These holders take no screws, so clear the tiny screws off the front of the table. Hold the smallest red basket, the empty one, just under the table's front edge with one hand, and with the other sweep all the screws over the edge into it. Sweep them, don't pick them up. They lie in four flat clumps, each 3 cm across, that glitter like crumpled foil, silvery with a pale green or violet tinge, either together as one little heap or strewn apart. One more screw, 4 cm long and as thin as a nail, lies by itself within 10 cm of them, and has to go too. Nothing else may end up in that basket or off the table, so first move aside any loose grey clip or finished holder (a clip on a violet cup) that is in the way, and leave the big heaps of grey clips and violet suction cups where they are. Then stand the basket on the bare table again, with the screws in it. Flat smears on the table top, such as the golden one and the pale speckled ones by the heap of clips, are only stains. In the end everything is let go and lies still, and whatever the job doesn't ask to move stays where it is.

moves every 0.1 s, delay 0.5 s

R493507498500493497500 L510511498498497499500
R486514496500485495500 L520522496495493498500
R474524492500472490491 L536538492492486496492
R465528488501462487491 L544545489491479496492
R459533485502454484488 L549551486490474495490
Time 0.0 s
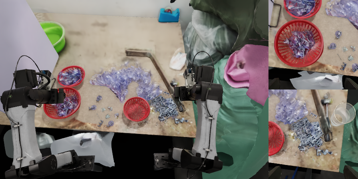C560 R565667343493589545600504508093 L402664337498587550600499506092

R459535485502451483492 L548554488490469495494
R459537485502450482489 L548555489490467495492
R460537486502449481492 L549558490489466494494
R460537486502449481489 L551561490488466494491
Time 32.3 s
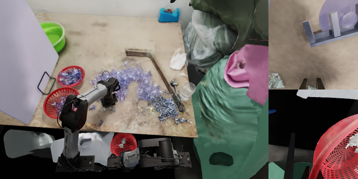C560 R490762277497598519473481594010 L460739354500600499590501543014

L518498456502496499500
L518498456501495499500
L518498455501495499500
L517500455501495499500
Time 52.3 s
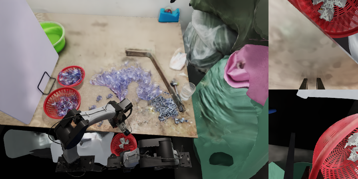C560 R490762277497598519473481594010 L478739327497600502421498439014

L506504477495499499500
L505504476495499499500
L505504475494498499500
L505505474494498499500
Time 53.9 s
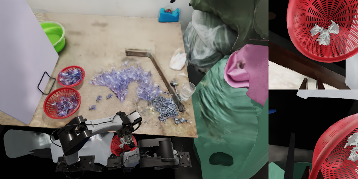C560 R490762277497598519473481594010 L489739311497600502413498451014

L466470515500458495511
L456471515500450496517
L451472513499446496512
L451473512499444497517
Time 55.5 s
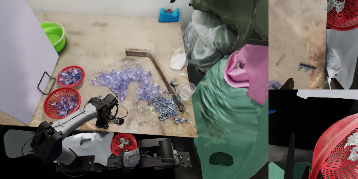C560 R490762277497598519473481594010 L458721322498600499491499400054

L483493506500484500512
L466486512500468500512
L458481517501458500516
L459479519502455500511
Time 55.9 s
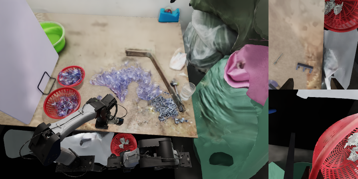C560 R490762277497598519473481594010 L458720321500600498493498400054

L471482518503463500509
L481483518504471499500
L492487514504484499500
L498490511504492499500
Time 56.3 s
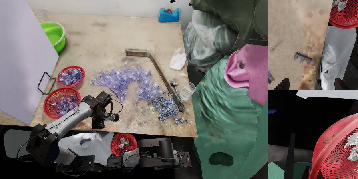C560 R490762277497598519473481594010 L450718322500600496514496401068

L502491509504497499500
L502492508504499499500
L502492508504499499500
L502493508503500499500
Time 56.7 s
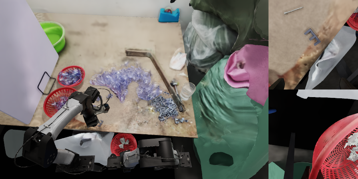C560 R490762277497598519473481594010 L439715325500600495550496413079

L502494507
L501496505
L500499502
hold
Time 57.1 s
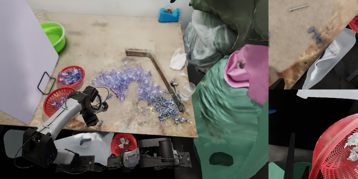C560 R490762277497598519473481594010 L438714325500600496554496416079

hold
hold
L504511507500501501483
L508521514500501501483
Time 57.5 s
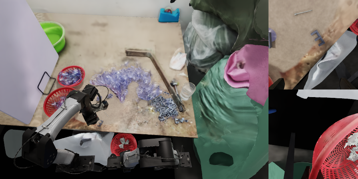C560 R490762277497598519473481594010 L439712327501600498554498416079

L515539525499503501460
L518553530498503502466
L518552524496504502469
L516544516496504502484
L514534510498503501493
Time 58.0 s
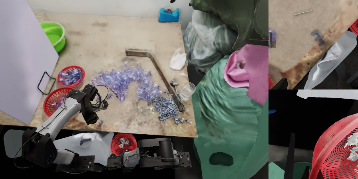C560 R490762277497598519473481594010 L439713328502600499554498416067

L514529507
L510526502
L506526498
L502521494497500502500
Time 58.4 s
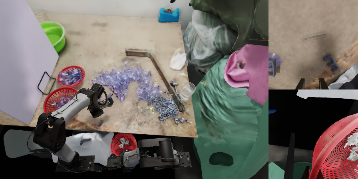C560 R490762277497598519473481594010 L444727338501600499553498415019

L500518490496500502500
L500515488496500502500
L500514489496501502500
L500514489496501502500
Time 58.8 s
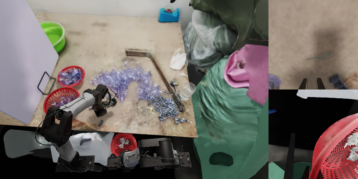C560 R490762277497598519473481594010 L448734343502600501551499414015

L500514489496501502500
L499511491497500502500
L499506495
L499502499
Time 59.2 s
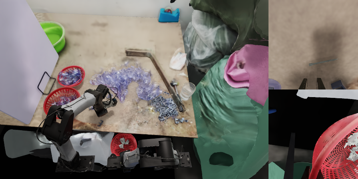C560 R490762277497598519473481594010 L448736343502600501552499414015

hold
hold
L501506499
L502510499
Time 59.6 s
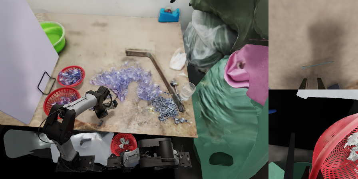C560 R490762277497598519473481594010 L448739341501600498551497414015

L503509498
L503508497
L506509497
L510510498497501500500
L513510500
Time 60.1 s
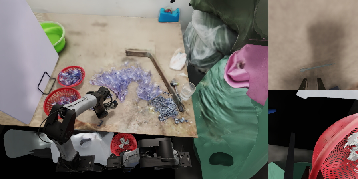C560 R490762277497598519473481594010 L448739341501600498551498414015

L516511503497500500500
L516511503497510499500
L517511504496520499500
L516510503496531499500
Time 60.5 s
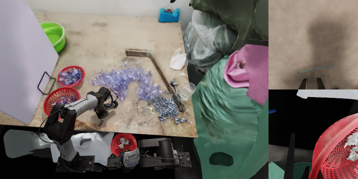C560 R490762277497598519473481594010 L449739341500600499551500414015

L517510503496538499500
L518509501496542499500
L519509500496544499500
L520508498496544499500
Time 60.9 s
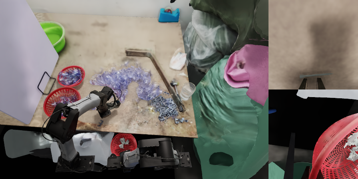C560 R490762277497598519473481594010 L452739343499600500548501412015

L520508496497545499500
L520507494496545499500
L519506493496545499500
L519506492496545498500
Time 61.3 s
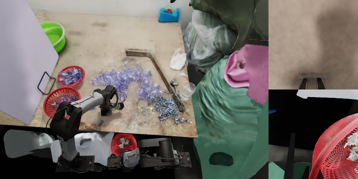C560 R490762277497598519473481594010 L457739345498600500518500402015

L519505490496545498500
L515505492496533498500
L511505494496522498500
L508505495496512498500
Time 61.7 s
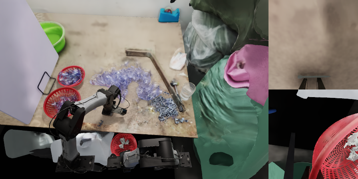C560 R490762277497598519473481594010 L462739346497600500477500403015

L507505496496508498500
L507505496496505498500
L507505496496505498500
L506505495496503498500
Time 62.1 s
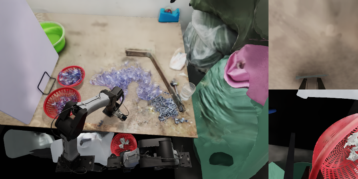C560 R490762277497598519473481594010 L466740344497600500444498417015

L505505495497502498500
L504505495497502498500
L503505495497502499500
L503505495497501499500
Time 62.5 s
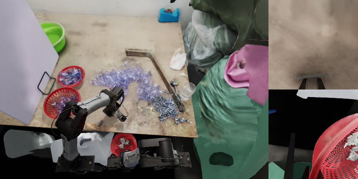C560 R490762277497598519473481594010 L467740344497600500439498421015

L503505495497501499500
L503505495497501499500
L503505495497501499500
L503505495497501499500
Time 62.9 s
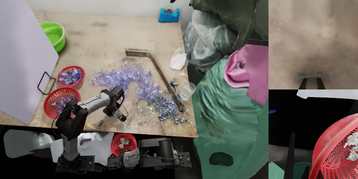C560 R490762277497598519473481594010 L467740345498600500438498422015

L503505495497501499500
L507504492497513499500
L511503489497525499500
L513503487497529499500
L512502485497528499500
L509502484498520499500
L507502483498514500500
L505502481498510500500
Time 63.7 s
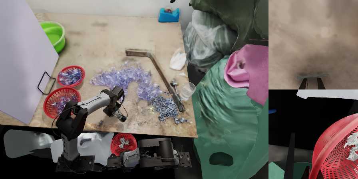C560 R489762277497598519473481594010 L468740344498600499434498425015

L504502479497508500500
L503502477497505500500
L503502478497504500500
L503502477497502500500
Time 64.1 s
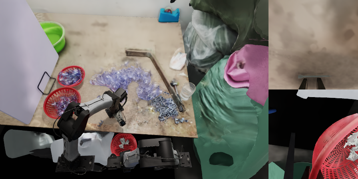C560 R489762277497598519473481594010 L473740341498600499417498444015

L503502478
L503503477
L502503478
L501503477497498500500
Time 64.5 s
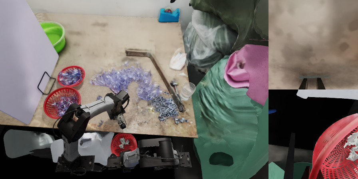C560 R489762277497598519473481594010 L475740338498600500413498450015

L501503477497498500500
L502503477497498501500
L502503477497497501500
L502503478497497500500
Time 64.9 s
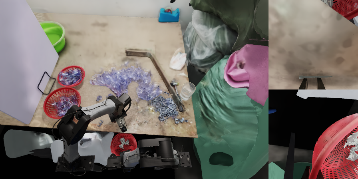C560 R489762277497598519473481594010 L478740333498600500412498453015

L501503477497497500500
L501503477497497500500
L501503477496497500500
L501503477496497500500
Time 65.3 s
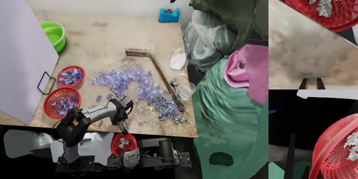C560 R489762277497598519473481594010 L480740329498600500411499454015

L502504477496497500500
L502504476496497500500
L502504476496497500500
L501504476496496501500
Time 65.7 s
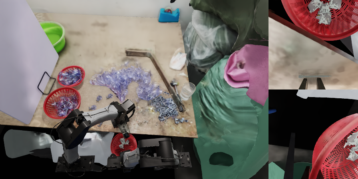C560 R489762277497598519473481594010 L482740325498600501411499454015

L501504476496496501500
L501504476496496500500
L501504476496497500500
L501504476496497500500
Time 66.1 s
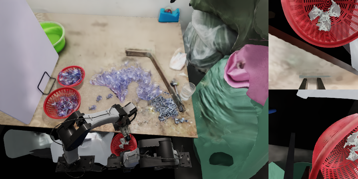C560 R489762277497598519473481594010 L484739321498600501411499455015

L501504476495497500500
L501504476495497500500
L501504476495497500500
L500500500500500500500
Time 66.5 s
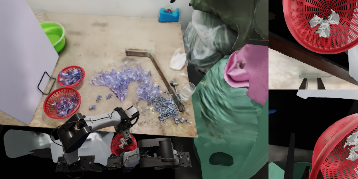C560 R489762277497598519473481594010 L486739317498600502411499454015

L500500500
L497500504
L498500503
L498500504
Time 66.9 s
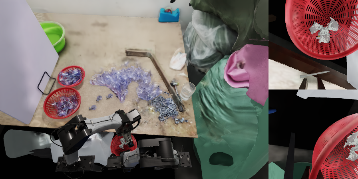C560 R489762277497598519473481594010 L488739314498600502411499455015

L498500504
R499500489 L496486505500499500540
R498500478 L494472505500498500540
R497494471 L483464510501482498540
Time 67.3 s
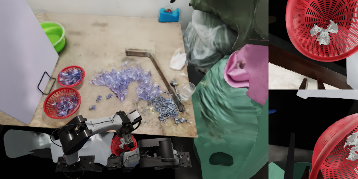C560 R489762277497598519473481594010 L489739312498600501411499455015

R495488471 L474460519504465495526
R493473482500503502500 L462457524506449494514
R491460491500503503500 L452459521505442495500
R487442496499503506500 L446465517503438496500
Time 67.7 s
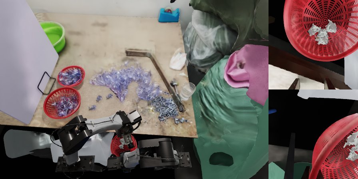C560 R490762275497598519472481594010 L487739311495600499411496456045

R483432496499502507500 L445467516503437497500
R485428497499502507500 L446468516503436497500
R486428498499501507500 L446468516503436497500
R495439516499500506500 L446470515503438498500
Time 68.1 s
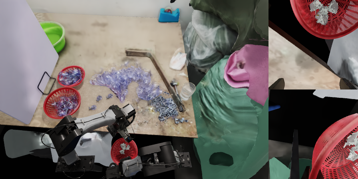C560 R492758268502598520470481593010 L477731316496600498429495430080

R502448533499498506500 L448470514504440498500
R512468554499496504500 L460472513505451498500
R517483565500493503500 L471474512506460498500
R525496570500490500500 L485477510507475498500
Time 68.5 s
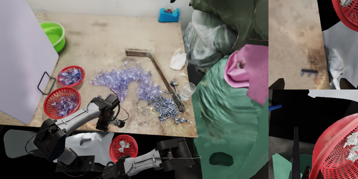C560 R491737267501598520471481594010 L458722322497600496484495401080

R531505569500487497500 L493480508507485498500
R531506566499485496500 L497482506507492498500
R530505565498483497500 L498482506507494498500
R527505560498483498500 L497482506507495499500
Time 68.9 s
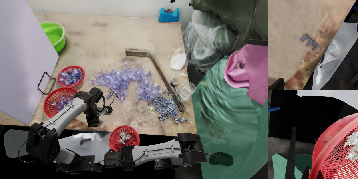C560 R493722280496598519475480595010 L441718325498600492540493408080

R524506557497482499500 L497482506507496499500
R515516537497484499500 L498486505507497499500
R506524523496486499500 L498492503504498500500
R499524507497489501500 L498498501
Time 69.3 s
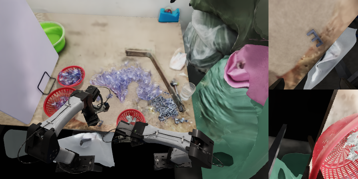C560 R502721306496598520475479595010 L439717326499600492551493414080

R501527497495492500500 L498500501
R501520493495495500500 L498500501
R500513494495497500500 L498500501
R500508495496498500500
